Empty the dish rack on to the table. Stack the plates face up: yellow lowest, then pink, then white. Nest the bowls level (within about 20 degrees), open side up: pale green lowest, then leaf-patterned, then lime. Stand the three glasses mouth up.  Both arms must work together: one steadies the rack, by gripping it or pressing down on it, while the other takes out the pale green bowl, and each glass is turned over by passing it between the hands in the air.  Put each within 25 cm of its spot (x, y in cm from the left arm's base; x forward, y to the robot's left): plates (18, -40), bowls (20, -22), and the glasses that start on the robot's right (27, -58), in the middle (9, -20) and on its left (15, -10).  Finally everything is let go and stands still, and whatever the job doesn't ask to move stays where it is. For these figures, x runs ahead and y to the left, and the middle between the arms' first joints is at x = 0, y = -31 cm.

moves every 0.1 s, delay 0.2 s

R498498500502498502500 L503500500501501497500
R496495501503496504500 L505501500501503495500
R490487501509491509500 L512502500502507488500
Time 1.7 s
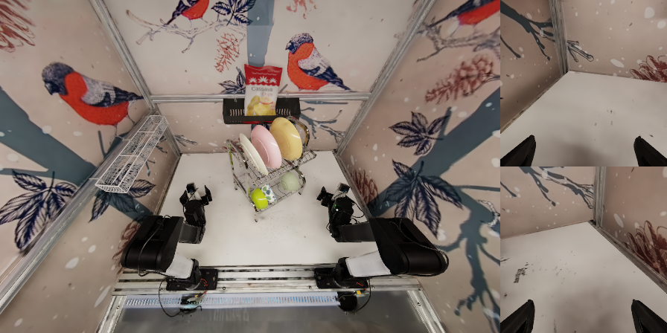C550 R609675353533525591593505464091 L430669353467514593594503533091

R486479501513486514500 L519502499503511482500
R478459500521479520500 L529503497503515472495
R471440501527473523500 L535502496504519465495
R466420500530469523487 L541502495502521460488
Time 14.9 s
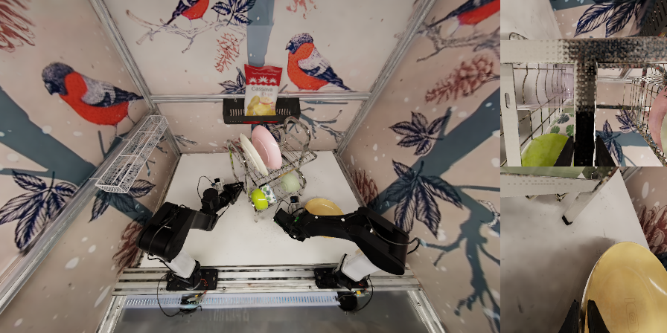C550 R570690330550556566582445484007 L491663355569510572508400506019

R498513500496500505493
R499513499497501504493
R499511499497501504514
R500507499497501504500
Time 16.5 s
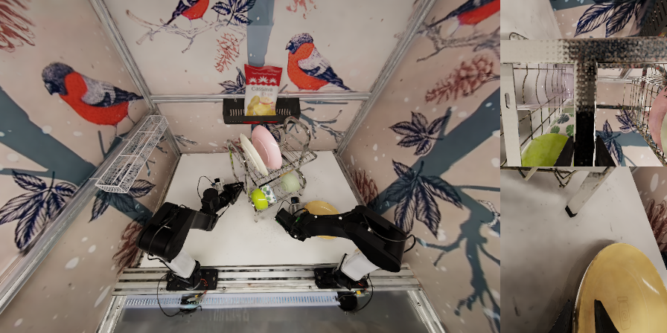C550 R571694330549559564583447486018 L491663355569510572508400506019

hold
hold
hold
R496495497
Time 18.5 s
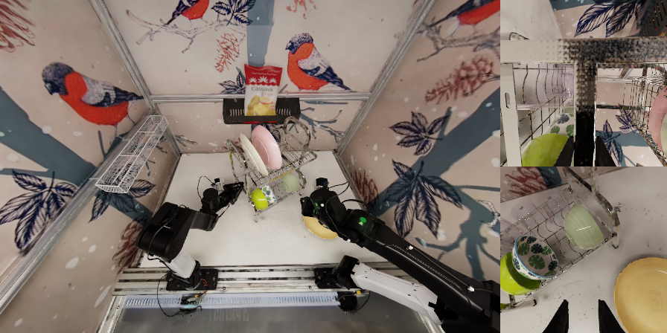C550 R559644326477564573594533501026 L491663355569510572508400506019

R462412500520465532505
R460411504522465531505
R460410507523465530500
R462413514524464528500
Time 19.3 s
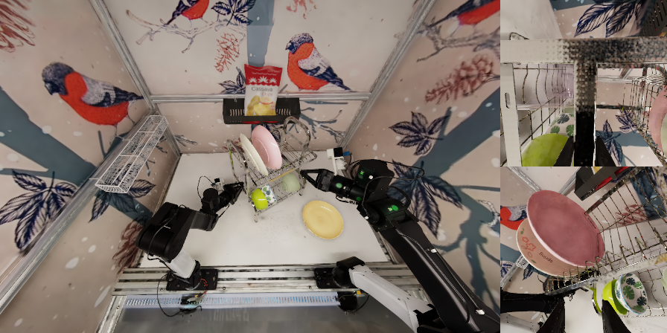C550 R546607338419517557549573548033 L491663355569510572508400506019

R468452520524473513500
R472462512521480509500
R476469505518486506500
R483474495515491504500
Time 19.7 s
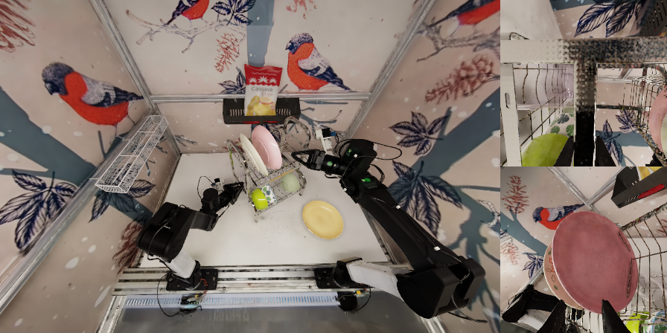C550 R537599350407499536525573564033 L491663355569510572508400506019

R489476493514494503500
R494481495511496502500
R496485496509497501500
R496487497509497501500
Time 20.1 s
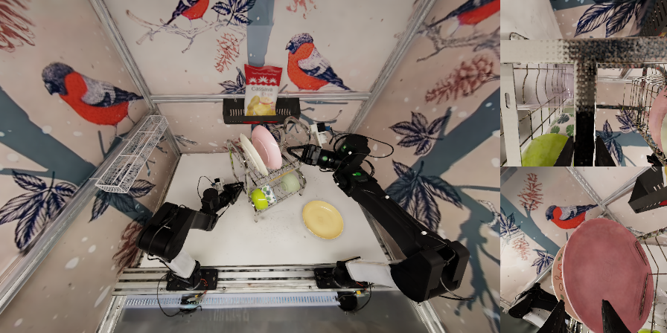C550 R535596349406496533520570569033 L491663355569510572508400506019

R496488497508497501500
R496490498507497500500
R497494499505498500500
R498498500503499500500
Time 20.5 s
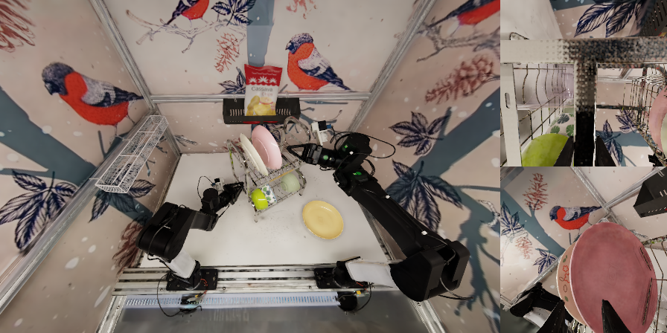C550 R534593348405493530518566573033 L491663355569510572508400506019

hold
R499502501
R500503501
R500503501
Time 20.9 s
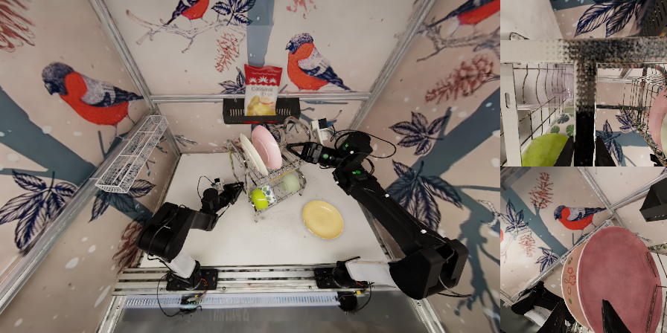C550 R534592348405492529517564575033 L491663355569510572508400506019

R500503501
R500503501
R500503501
R500503501
R500503501
R495503501499501499500
R490503501
R482503502500502498500
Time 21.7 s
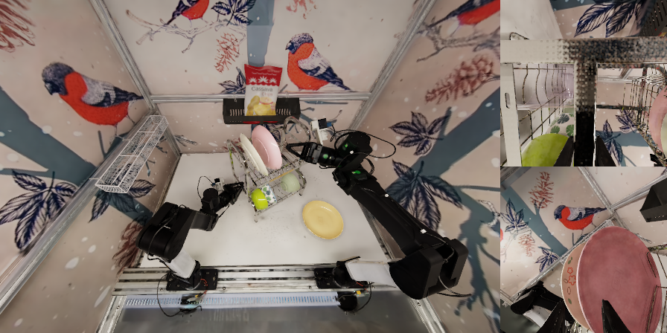C550 R533592348404492528517564575033 L491663355569510572508400506019

R480501505500504498500
R483498507501505498500
R487494509501505499500
R491493510501505499500
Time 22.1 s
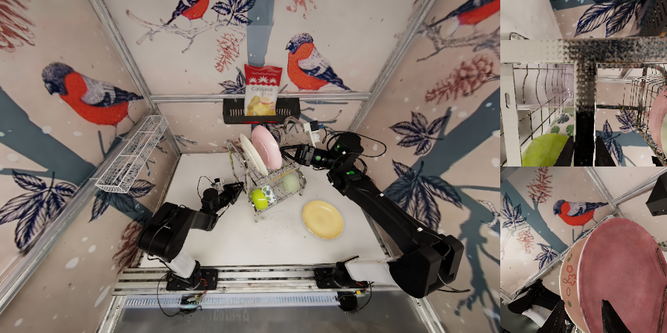C550 R526594347404494527518564575033 L491663355569510572508400506019

R492493509501504500500
R493494507501503500500
R495494505
R496493505
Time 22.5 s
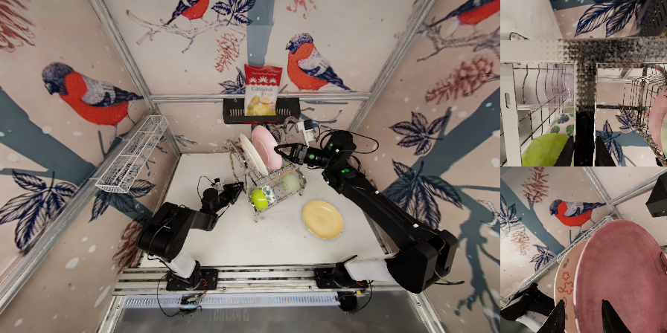C550 R522595349404496529520564574033 L491663355569510572508400506019

R495491505
R494491505
R495491504
R498493503
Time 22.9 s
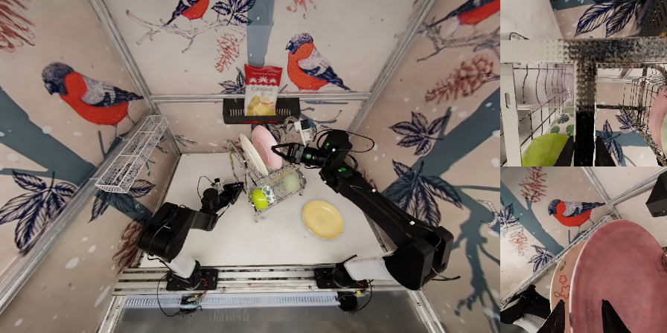C550 R520594350404496529520564575033 L491663355569510572508400506019

R500492503
R501492502
R501492502
R501492502
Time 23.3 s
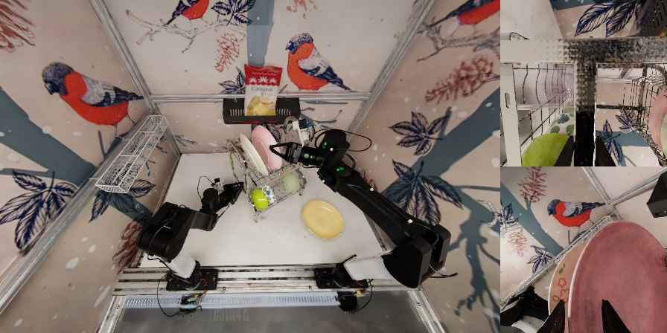C550 R520594351405496530520564574033 L491663355569510572508400506019

R501493501
R501496501
hold
hold
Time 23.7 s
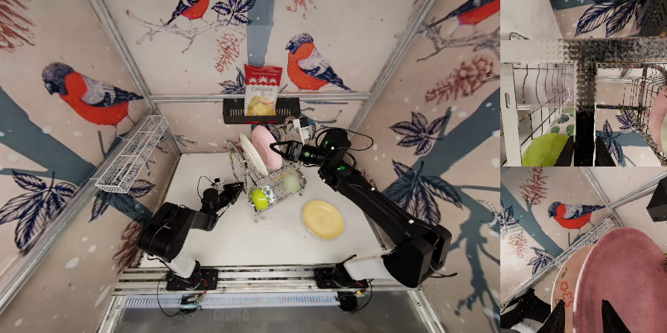C550 R520592351405495531521563575033 L491663355569510572508400506019

hold
hold
R500499499500500500491
R500499498500500501492
R500498498500500501485
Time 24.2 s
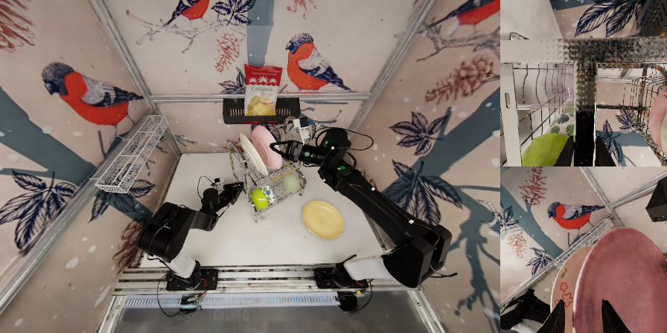C550 R520593351405495531521563575027 L491663355569510572508400506019

R499498497500500501489
R499498497500500501480
R500499498499500501485
R501503499496500501492
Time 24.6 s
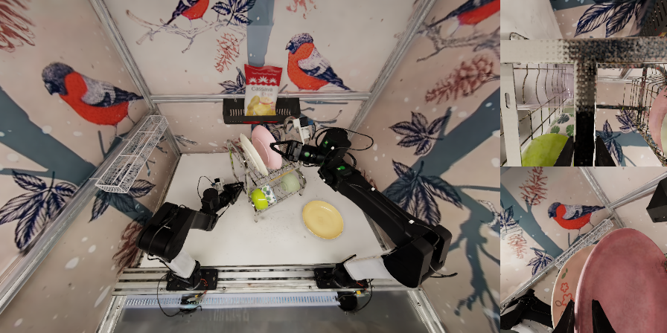C550 R520591351405493531521560577008 L491663355569510572508400506019

R500506498494499500493
R500506498494499500493
R500506498494499500493
R502504499493499502493
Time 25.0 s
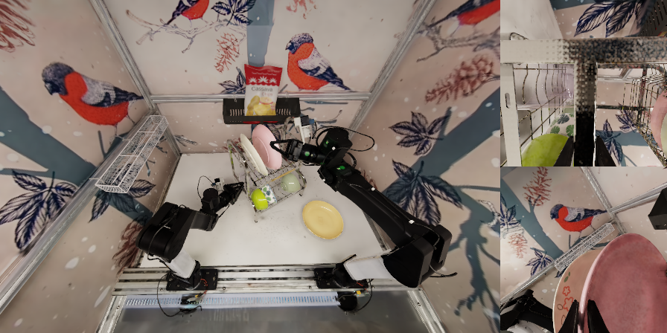C550 R520590351405492531521559578007 L491663355569510571508400506019

R504502500492499504493
R506500502491499507493
R507498502491499508493
R508496502491499509493
R508493502492498509493
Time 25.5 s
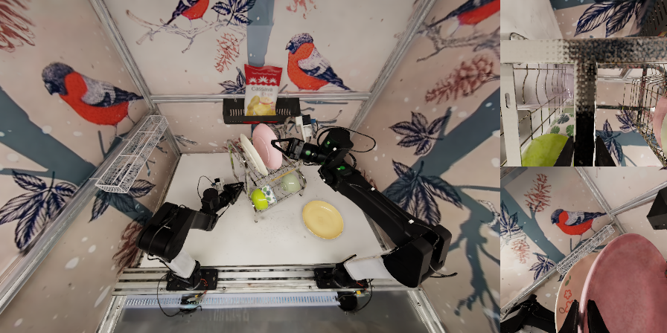C550 R521589352406489533518564574007 L491663355569510571508400506019

R507490501493498509493
R506488500494498508493
R504485498497497507493
R502483496499497505493
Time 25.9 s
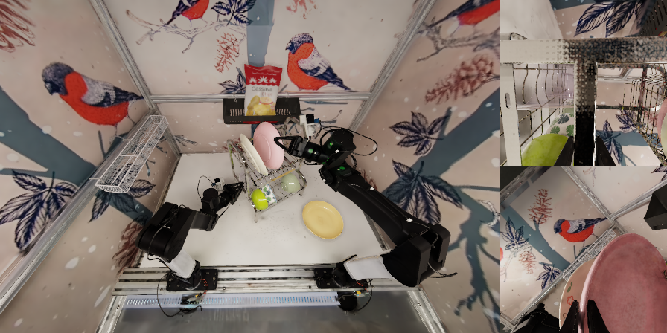C550 R524587354408484536514573567007 L491663355569510571508400506019

R501481495501497504493
R500478494503497503493
R499480494504496502493
R499483494505497501493
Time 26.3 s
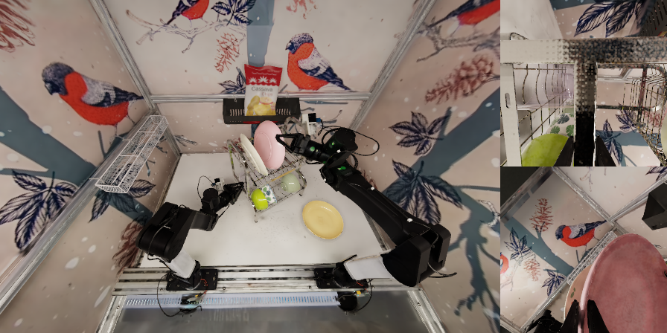C550 R525585355409483537512576564007 L491663355569510571508400506019

R499487495506497501493
R499488495507497500493
R499488495507498500493
R499488495507498500493
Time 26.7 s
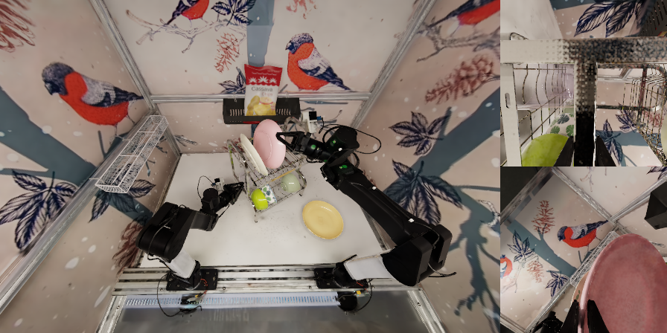C550 R524584355408483536511577563007 L491663355569510571508400506019

R500489495507498501493
R500491497506499501493
R501493499505500501493
R501494500505501501493
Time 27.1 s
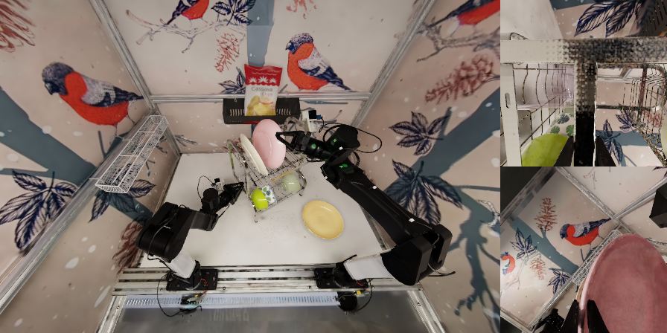C550 R524583353407483533509576564007 L491663355569510571508400506019

R502494500504502501493
R502495501503502501493
R502497501502502500493
R502498501
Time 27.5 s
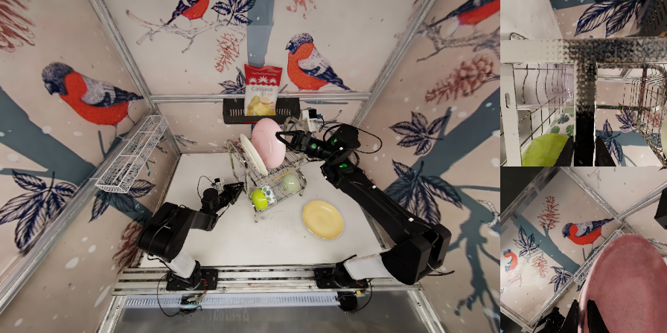C550 R524582353407481532508575566007 L491663355569510571508400506019

R501499501
R501499501
hold
hold
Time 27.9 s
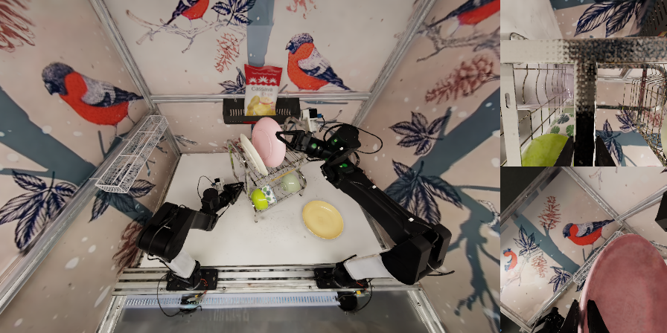C550 R524582353407481532508574567007 L491663355569510571508400506019

hold
hold
hold
hold
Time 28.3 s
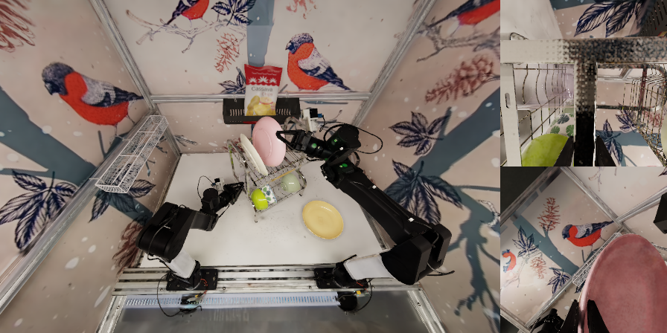C550 R524581353408481533509574567007 L491663355569510571508400506019

R500494499
R500487499
R500477499
R500473500
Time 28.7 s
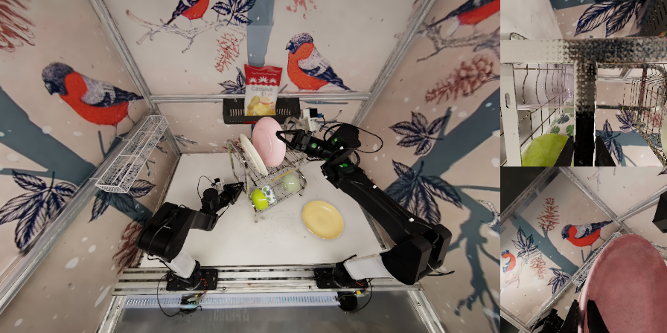C550 R524578353408480533509573567007 L491663355569510571508400506019

R505472500501503498494
R510476501502507495494
R525481494505517489494
R538483485509525485494
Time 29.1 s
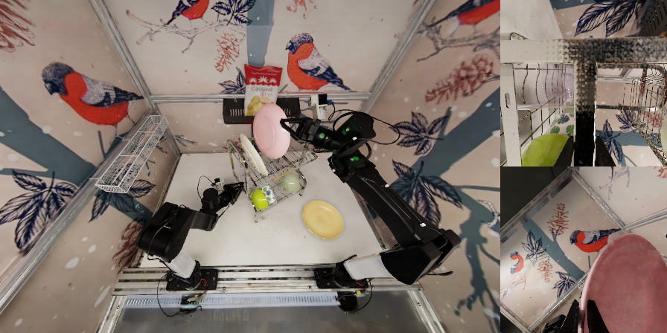C550 R526565350408478533509569572007 L491663355569510571508400506019

R551490469511532479494
R559493456512536476494
R559512451507535473494
R557533456501534471494
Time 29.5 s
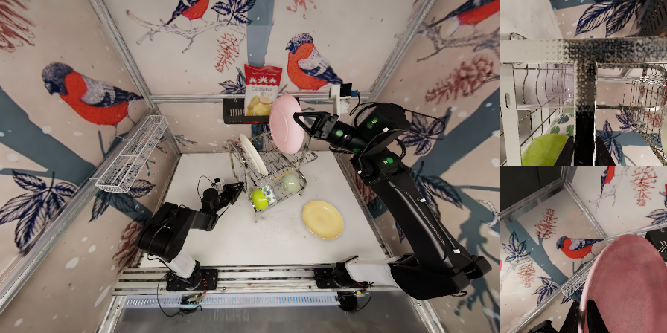C550 R538557341417486554538556573007 L491663355569510571508400506019

R550561470491532471494
R543581481484529471494
R535599495477527473494
R532606503474526474494
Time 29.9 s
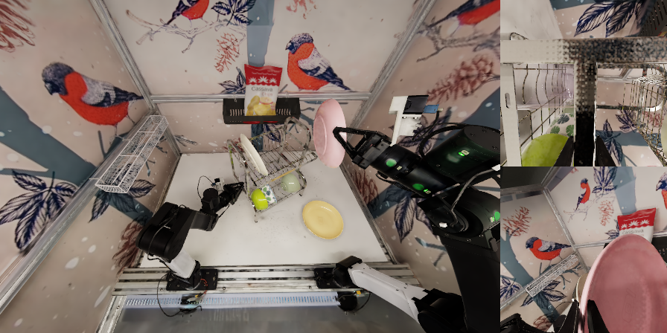C550 R556561321437498578571540559007 L491663355569510571508400506019

R526604508475524477494
R523601511476524479494
R517598515478523481494
R513593516479523483494
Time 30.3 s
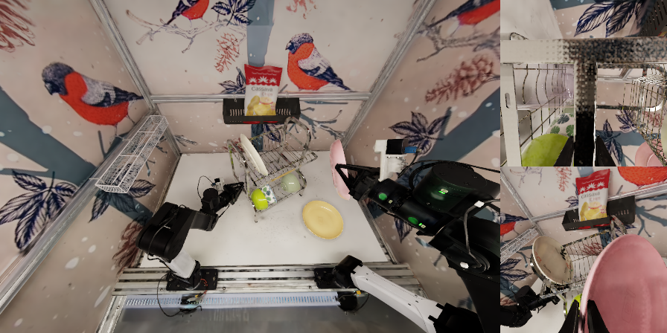C550 R564590318458529586589531533007 L491663355569510571508400506019

R509589517482523483494
R505587516484523483494
R502590516485522479494
R502593515486522476494
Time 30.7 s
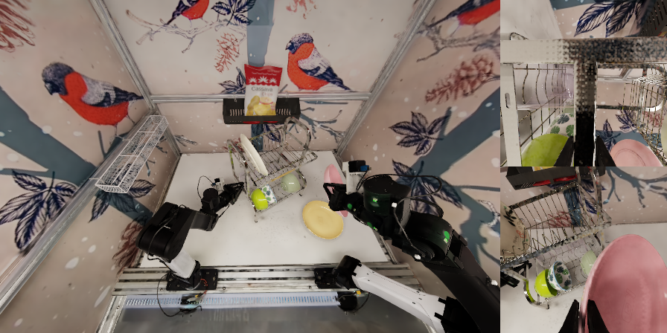C550 R565621322484554582599514510007 L491663355569510571508400506019

R505592513487520472494
R509589511488518470494
R514584509489515468494
R518580507488512466494
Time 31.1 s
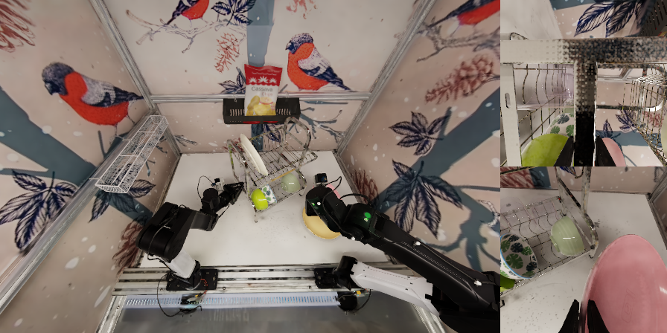C550 R563650326515569571598483496007 L491663355569510571508400506019

R521575503488509468494
R523570500488506470494
R523552497492505478494
R521536496495504485494
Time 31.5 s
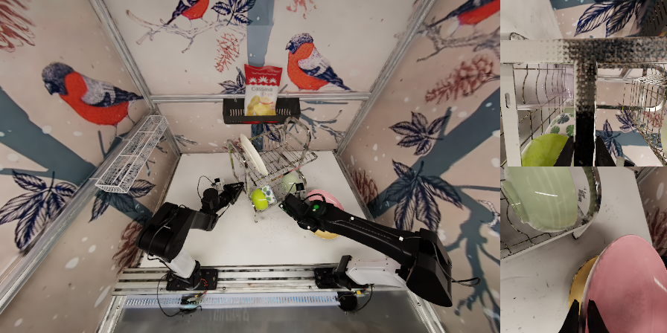C550 R565671328537571560590457495007 L491663355569510571508400506019

R520519495498503489494
R520512495499503491494
R520510493498503490494
R521511491497503489494
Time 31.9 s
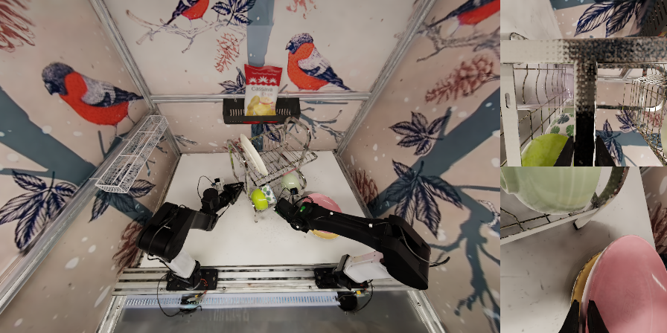C550 R565677329540570559588454495007 L491663355569510571508400506019

R522511490496503489494
R522511490496502489494
R519509491496502491494
R514505494497502493494
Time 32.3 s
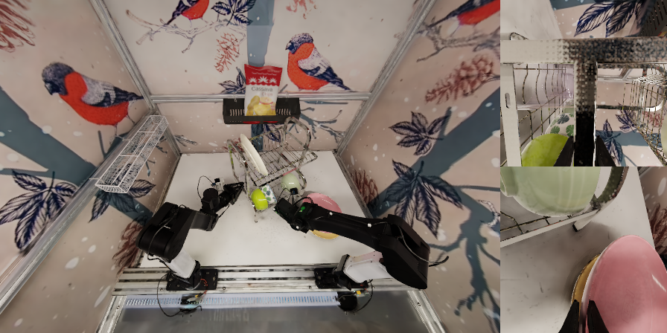C550 R567679329544568558586450494007 L491663355569510571508400506019

R507501497499501496494
R504500498
R501500499
R500500499
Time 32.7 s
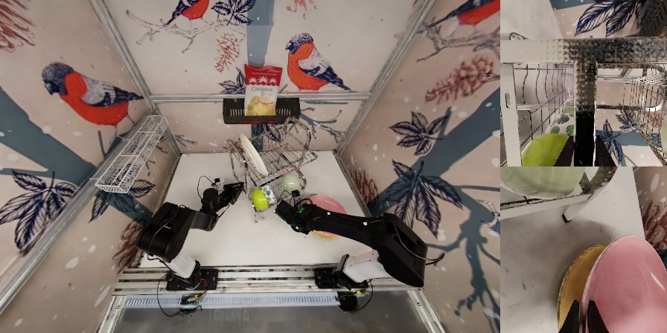C550 R570680328548567557584446494007 L491663355569510571508400506019

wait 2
R499505500
R499511500500499502494
R499517501
R497519503500499503494
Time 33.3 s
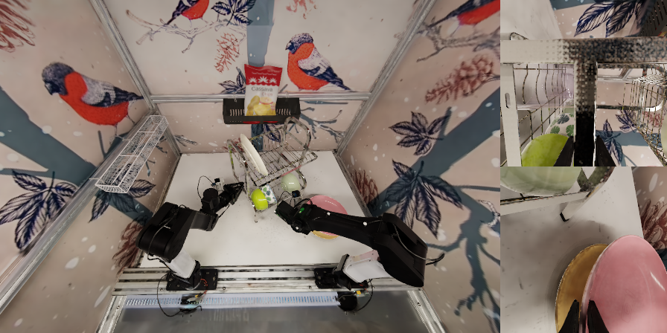C550 R570681327548567557583445494007 L491663355569510571508400506019

R495517504501499504494
R494515505500498504494
R494512504500498504494
R494511504500498503494
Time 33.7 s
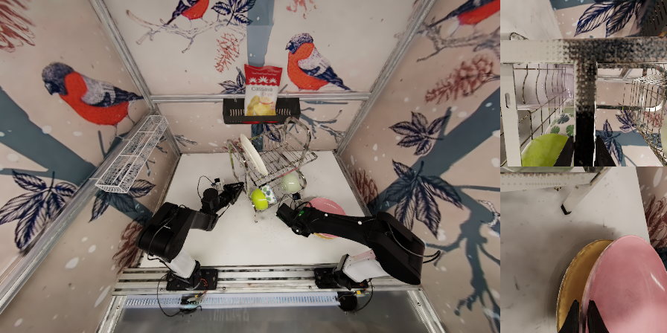C550 R571686327548567557584446493007 L491663355569510571508400506019

R494512503499498503494
R494512502499498502494
R495508502499498502514
R496505502
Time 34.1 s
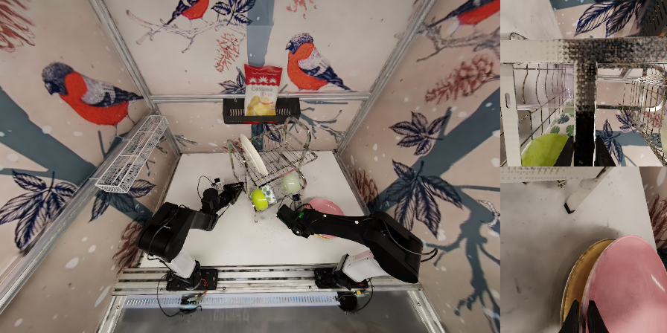C550 R571689327547567558584447493007 L491663355569510571508400506019

R497502502499499502509
R498502502
R498502502
R498502501
